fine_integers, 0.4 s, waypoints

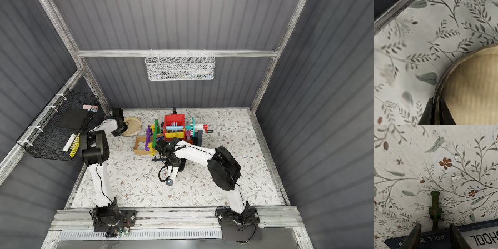R 226 6 67, 0 1 -100, 25 97 1, 36. L 527 418 24, 36 35 -86, 70 -71 1, 6. Camera -119 -55 894, 63 0 -78, -1 -100 -1
22567,580,6743,3932,31153,102,3610,52663,41756,2408,-26435,-10936,-7224,612

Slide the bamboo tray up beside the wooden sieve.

22551,632,6822,3860,31164,26,3550,49647,40392,3208,-27697,-8712,-7440,0
